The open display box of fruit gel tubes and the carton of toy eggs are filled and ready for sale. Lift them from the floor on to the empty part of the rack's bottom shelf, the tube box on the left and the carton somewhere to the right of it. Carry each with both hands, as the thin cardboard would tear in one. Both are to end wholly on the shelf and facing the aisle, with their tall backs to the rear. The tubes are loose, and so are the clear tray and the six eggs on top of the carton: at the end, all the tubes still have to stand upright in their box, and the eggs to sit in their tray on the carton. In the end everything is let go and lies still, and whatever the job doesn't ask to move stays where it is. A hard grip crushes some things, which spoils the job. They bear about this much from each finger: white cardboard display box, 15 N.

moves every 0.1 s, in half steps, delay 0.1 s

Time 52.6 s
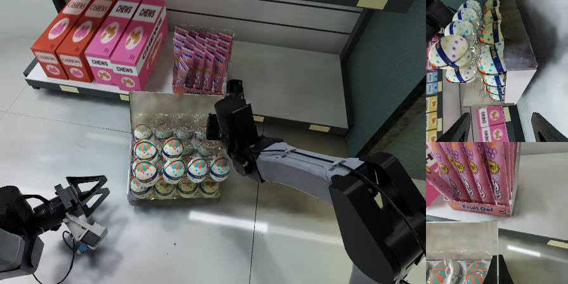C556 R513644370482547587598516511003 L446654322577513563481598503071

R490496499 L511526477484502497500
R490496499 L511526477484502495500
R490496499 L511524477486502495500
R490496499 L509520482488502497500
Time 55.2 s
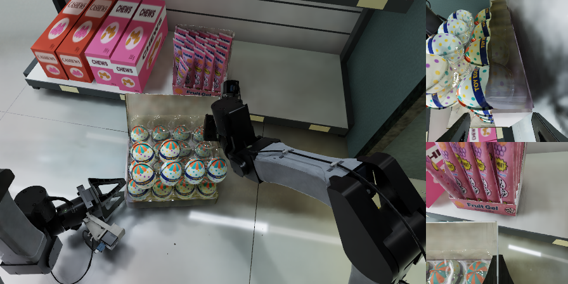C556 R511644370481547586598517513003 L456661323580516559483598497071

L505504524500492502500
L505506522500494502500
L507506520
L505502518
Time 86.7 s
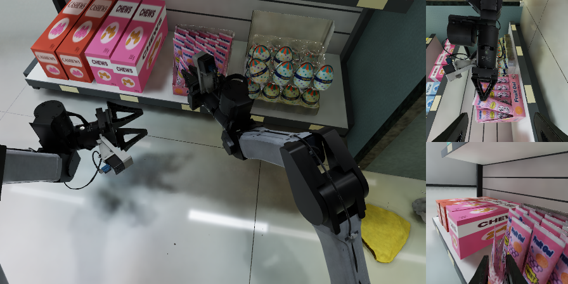C556 R489625391438490578579493561021 L466636355594503535497600498076

R486498501
R490500499
R490500497
R490498495
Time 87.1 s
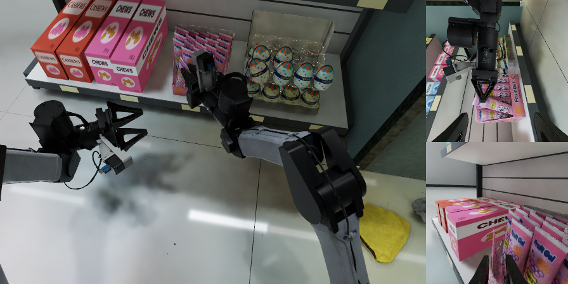C556 R489625392438490578579493561021 L466636355594503535497600498076

R490498495
R490498495
R494498498
R494498498
R494500498
R494500498
R496502498
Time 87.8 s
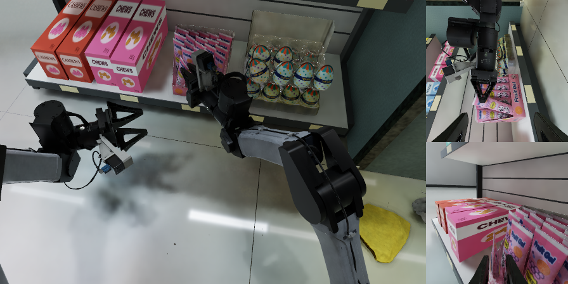C556 R488624392438489578579493561021 L466636355594503535497600498076

hold
hold
hold
R500502500498502500487
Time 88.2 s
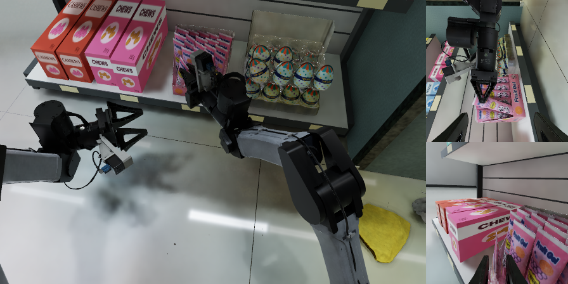C556 R488624392438490578579493561021 L466636355594503535497600498076

R500502500498502500487
R500500500500500500495
hold
hold
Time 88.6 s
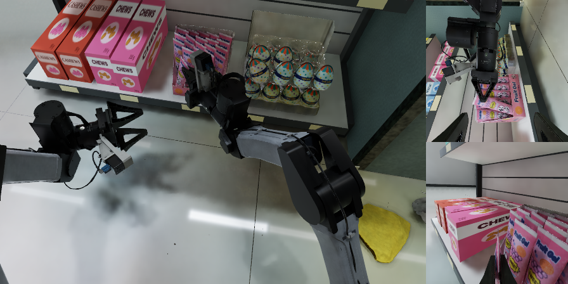C556 R488625392439490579579493561007 L466636355594503535497600498076

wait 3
R500498502498500498500
R498496504
R496494508490500495500
R493490512486500493500
R491484516482498491500
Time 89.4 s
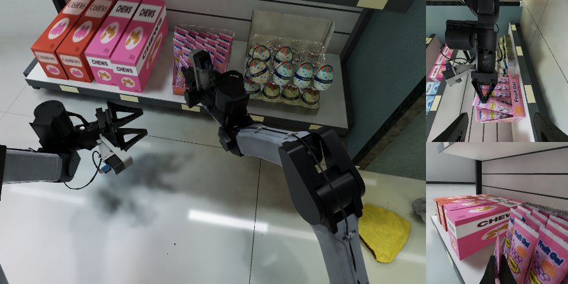C556 R487626393439497579579494561007 L466636355594503535497600498076

R491478518482498491500
R491472518482498491500
R493472518482498491500
R493474518484498493500
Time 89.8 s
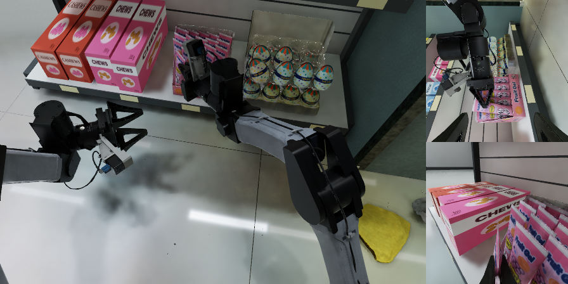C556 R485626397439513578579497562007 L466636355594503535497600498076

R493474518488498495500
R493480516490498497500
R493490516490498497500
R491492516488498495500
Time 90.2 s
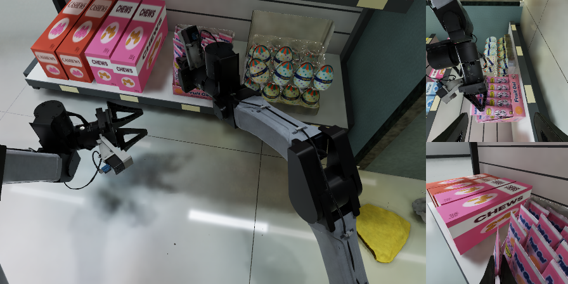C556 R484624399440523577579498562007 L466636355594503535497600498076

R493492514492498498500
R493486510496498500500
R496488508
R498490506
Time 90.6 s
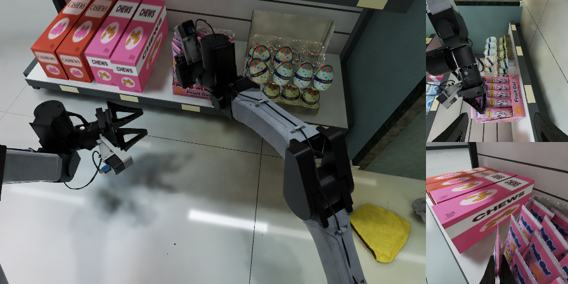C556 R483624401441528575578499562007 L466636355594503535497600498076

R500492504
R500494502
R500494502
R500494500
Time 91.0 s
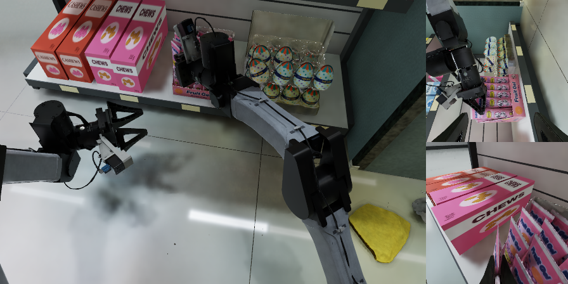C556 R483624402441528576578499562007 L466636355594503535497600498076

R500494500
R500496500
R500496500
hold
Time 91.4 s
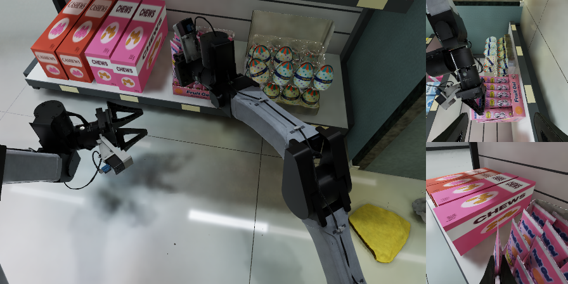C556 R482623401440527575578500563007 L466636355594503535497600498076

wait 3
R504500502
R504502504
R506504504
R506508506
R508514506
R508518506
R508520504
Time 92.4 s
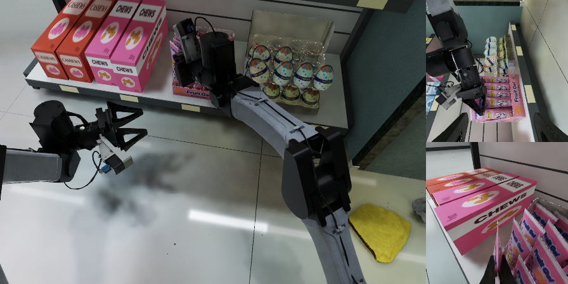C556 R482624401439527575577500563007 L466636355594503535497600498076

R506522504
R506528502
R508530502
R508528500
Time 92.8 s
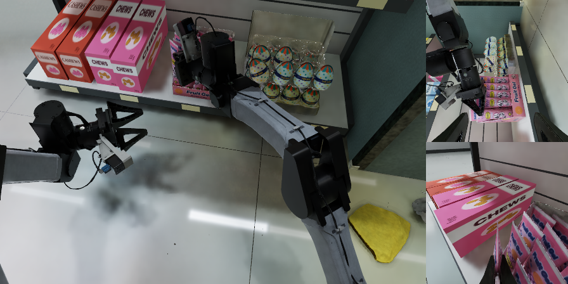C556 R482623402439525575577500563007 L466636355594503535497600498076

R508528500
R508530500494500498500
R508530500494500498500
R508528500494502498500
R504522500
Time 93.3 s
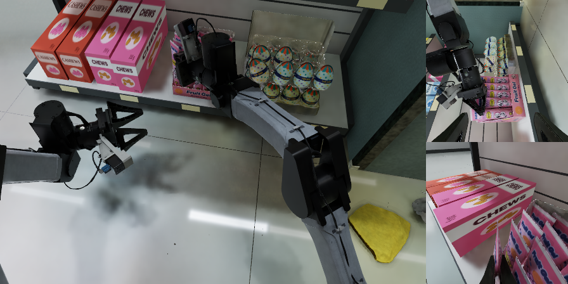C556 R483625402439527575577500563007 L466636355594503535497600498076

R502512500
R500506500
hold
R500504500
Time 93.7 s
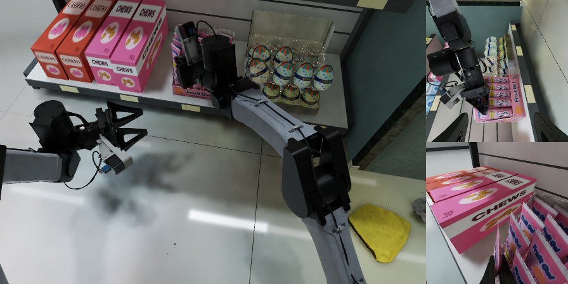C556 R483626402439527575578501563007 L466636355594503535497600498076

hold
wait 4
R498502498500500498515
R498502498500500498515
R498500498500500500508
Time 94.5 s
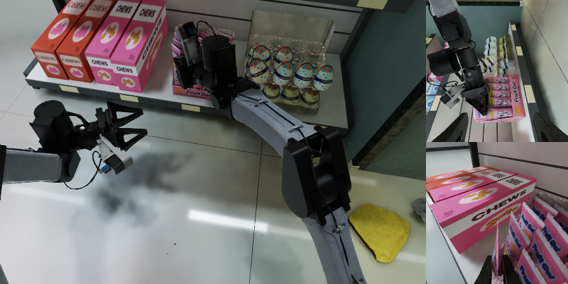C556 R483626402439527574578501563021 L466636355594503535497600498076

hold
hold
R498496498
R498496500
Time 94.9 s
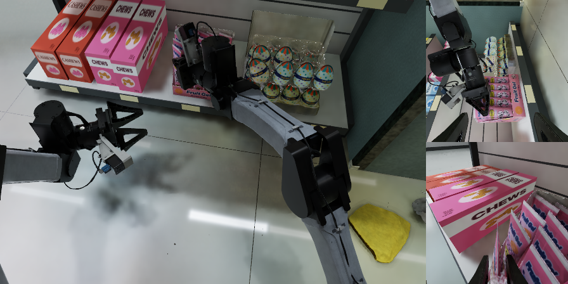C556 R483627402439528575578501563021 L466636355594503535497600498076

R500496500
R502494500
R500496500
R500494500
R500496500
R500494500
R500496500
R500496500
R500492500
R500490500
R500480500
R500472500
R498458500
R498438500
R498418502508500504500
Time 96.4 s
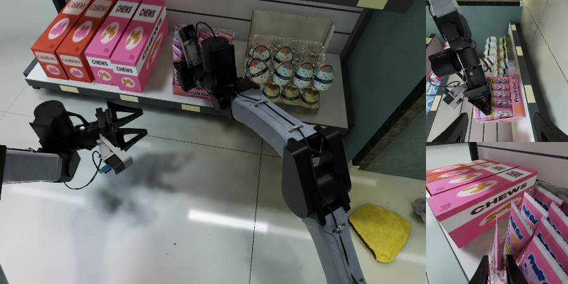C556 R483628401440532574578501563021 L466636355594503535497600498076

R498410502508500504500
R502406496510498505500
R509410490512498507500
R524422469510498505500
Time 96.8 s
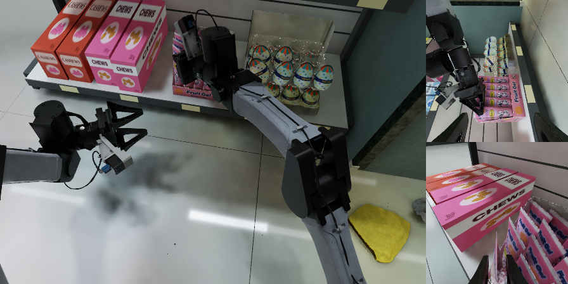C556 R483623401440532573578502563021 L466636355594503535497600498076

R537416450510498505500
R550414435512498507500
R558416433512498507500
R553434443510498505500
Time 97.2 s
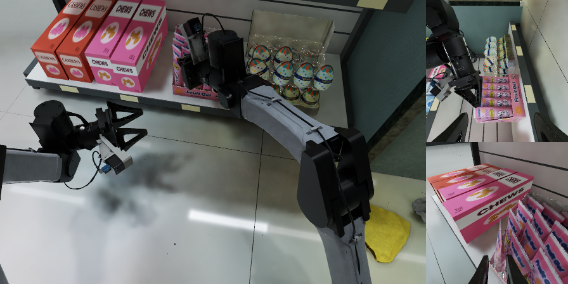C556 R489619392441531574578501562021 L466636355594503535497600498076

R549448451508498504500
R539458454508496502500
R533462458506496502500
R528454464508496504500
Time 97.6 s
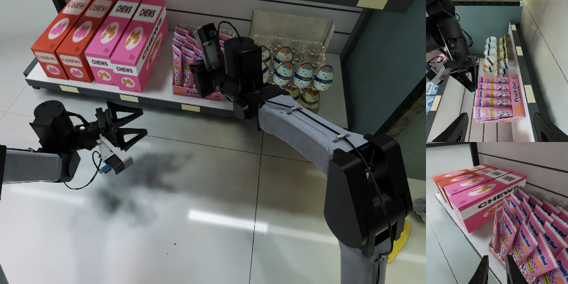C556 R496618385442532575579502561021 L466636355594503535497600498076

R524450469510496505500
R521450475510494505500
R519454477510494505500
R517456479508494504500
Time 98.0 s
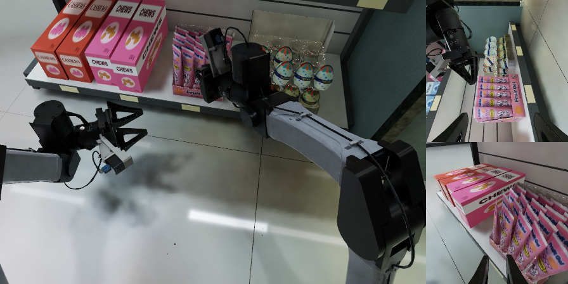C556 R499618382442531575579502561021 L466636355594503535497600498076

R515456479508494502500
R515454477510494503500
R513454479510496503500
R511456485510496505500
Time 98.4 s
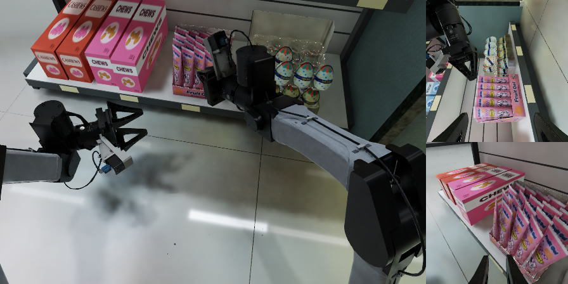C556 R501617380441532575579502561021 L466636355594503535497600498076

R509456490510496505500
R506458492508496502500
R506458492508496502500
R506458492508496502500
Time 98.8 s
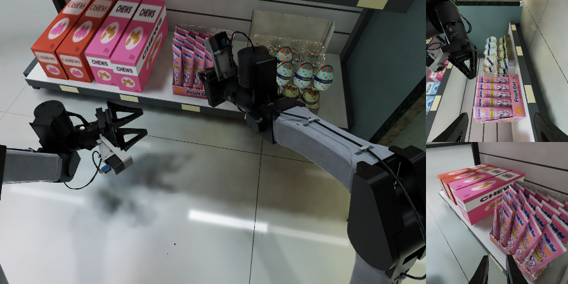C556 R501617379441531575579502561021 L466636355594503535497600498076

R506462494508496502500
R502476496504496502500
R498494498
hold
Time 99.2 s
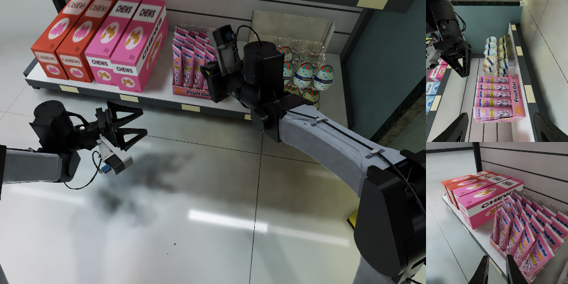C556 R502612378439528575578501563021 L466636355594503535497600498076

hold
hold
hold
hold
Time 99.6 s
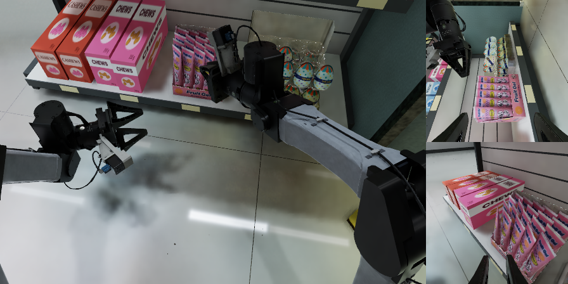C556 R502612378439527574578501563021 L466636355594503535497600498076

hold
hold
hold
hold
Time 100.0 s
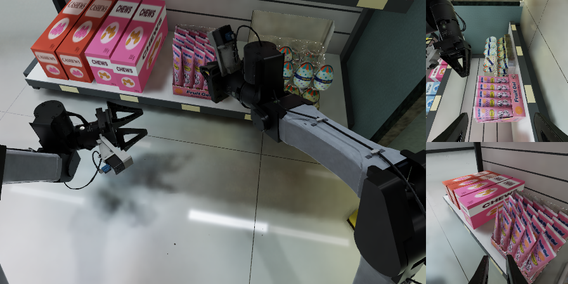C556 R502612378439528574578501563021 L466636355594503535497600498076

hold
hold
hold
hold
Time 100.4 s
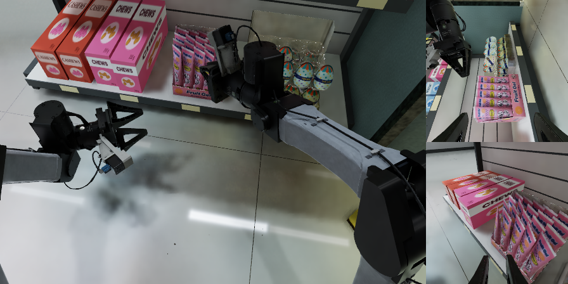C556 R502612378439528574578501563021 L466636355594503535497600498076

hold
hold
hold
hold
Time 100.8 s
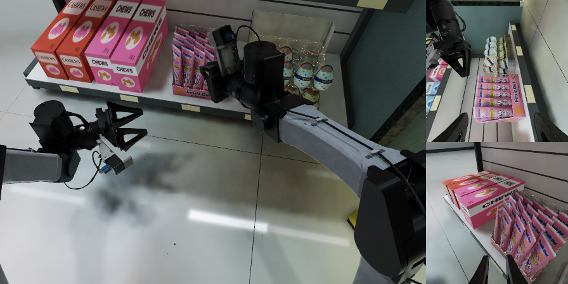C556 R502612378439528574578501563021 L466636355594503535497600498076

done
